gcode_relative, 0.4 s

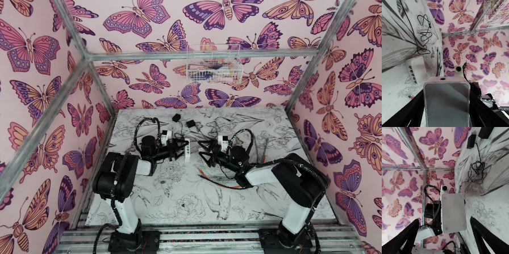R 343 22 163, 55 83 -7, -1 -7 -100, 92. L 374 96 137, 37 -92 -12, -5 -15 99, 67. Camera -116 68 886, 63 0 -77, -2 -100 -1

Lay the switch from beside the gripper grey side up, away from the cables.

T1 G91 G1 X3.3 Y-30.6 Z-12.1 A-27.8 B-3.1 C-0.1 S92.6
T2 G91 G1 X-34.3 Y77.8 Z-2.1 A27.1 B-12.5 C-7.7 S26.1
